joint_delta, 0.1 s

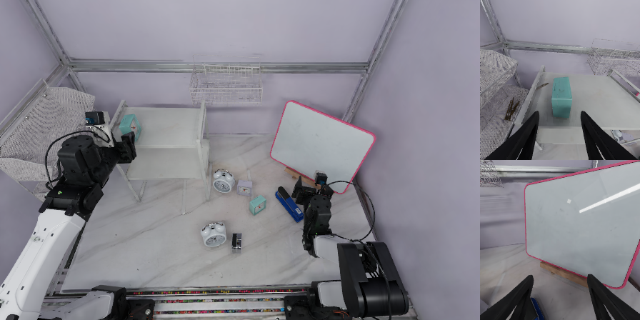R joints 2 78 16 55 13 4, 369 -326 164, 97 -20 -11, -21 -98 -4, 76. L joints -7 65 69 -16 -5 -4, 379 274 386, 98 -2 -22, 0 -100 6, 60. Camera -124 -47 879, 64 -3 -77, -2 -100 1

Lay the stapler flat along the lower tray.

R390444451421259436499 L550467568353625550499
